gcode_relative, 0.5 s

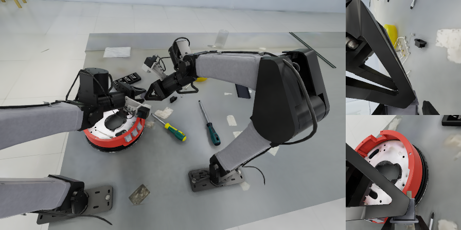R 305 -21 134, 15 73 -66, 74 -53 -42, 24. L 310 6 133, 50 -76 -42, -36 25 -90, 40. Camera -80 1 555, 55 -18 -81, -19 -98 9

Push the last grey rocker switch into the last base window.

T1 G91 G1 X-39.9 Y-44.1 Z-24.8 A-1.3 B-13.2 C17.8 S0.0
T2 G91 G1 X21.9 Y35.9 Z12.5 A-1.2 B7.9 C5.7 S40.6
